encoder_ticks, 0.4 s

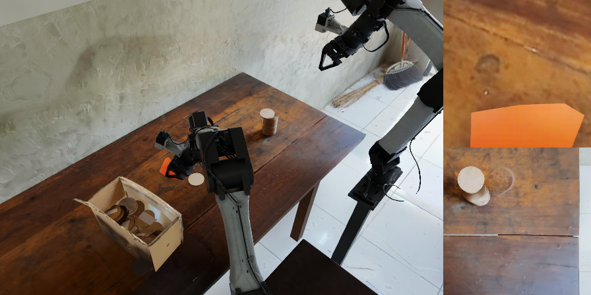R joints -12 77 99 -85 -5 -11, 274 -354 308, 46 0 -89, 0 -100 0, 95. L joints -31 134 97 -28 -33 -49, 499 114 14, 59 29 -75, 43 -90 -1, 64. Camera -129 535 812, 50 -52 -69, -71 -70 1
1909,2924,3169,1085,1990,1920,95,1690,3577,3156,1730,1667,1489,64

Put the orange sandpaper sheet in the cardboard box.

1909,2924,3169,1085,1990,1920,95,1700,3503,3176,1622,1701,1521,38
